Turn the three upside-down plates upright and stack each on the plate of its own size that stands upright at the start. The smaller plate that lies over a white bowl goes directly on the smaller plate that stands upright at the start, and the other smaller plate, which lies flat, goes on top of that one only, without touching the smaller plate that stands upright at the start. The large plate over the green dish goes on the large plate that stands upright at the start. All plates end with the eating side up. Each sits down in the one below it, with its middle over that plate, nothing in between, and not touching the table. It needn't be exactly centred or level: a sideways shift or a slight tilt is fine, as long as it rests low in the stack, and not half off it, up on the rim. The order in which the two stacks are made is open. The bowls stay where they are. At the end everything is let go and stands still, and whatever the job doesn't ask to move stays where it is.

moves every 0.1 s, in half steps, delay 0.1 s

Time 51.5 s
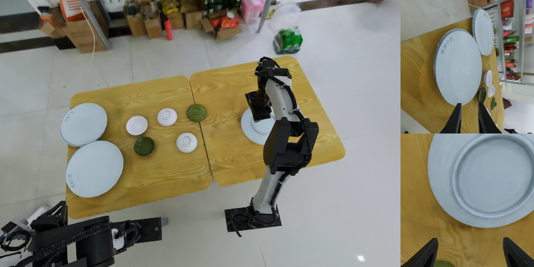C567 R556682352501600504526504403080 L389663260487551585519417553020

R501522512490460502500 L481450523465498522500
R502522510492468502500 L476468509467494518500
R501524512492468502500 L460468508465490524500
R503524512492468502500 L447466511463488528500
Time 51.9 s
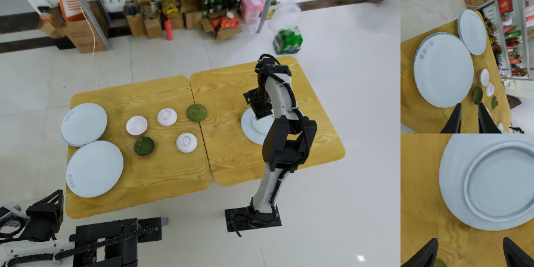C567 R556681354501600504542503409080 L391654267487553583527421555020

R503524518492464502500 L441452523460488536500
R503526514492472502500 L437458509464484536500
R503526512492470502500 L427454510464480538500
R505526512492468502500 L421452516464478540500
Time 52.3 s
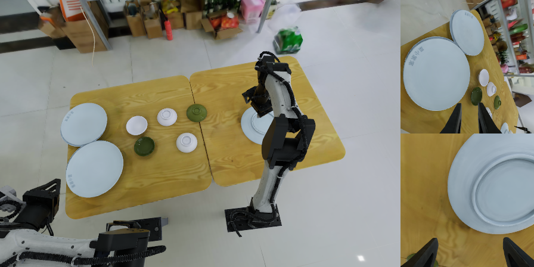C567 R556681356501600504554503416080 L391647274487559580534427559020

R505526516492464502500 L416438530462480548500
R505526516492472502500 L415446516468476546500
R505528514492468502500 L405446517468472548500
R507530516492464502500 L401442523465472550500
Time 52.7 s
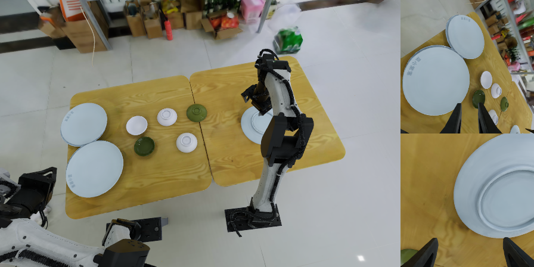C567 R556681357501600504565502424080 L391641281485564575544436563020

R507530516492464502500 L400434531465474554500
R507532522492458500500 L400428529463474562500
R509532522492452500500 L399428525461472566500
R509534524492444500500 L405440509469472557500
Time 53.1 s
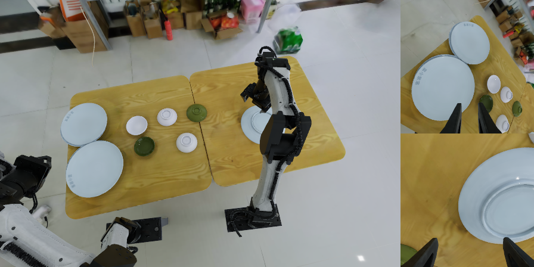C567 R556681359500600504577502436080 L387637288480572566551450570020

R511536523492442500500 L412454492480470547500
R511538523492440500500 L425466478488468537500
R511540521492440500500 L431466479492470534500
R511542521492440500500 L437466483494474532500
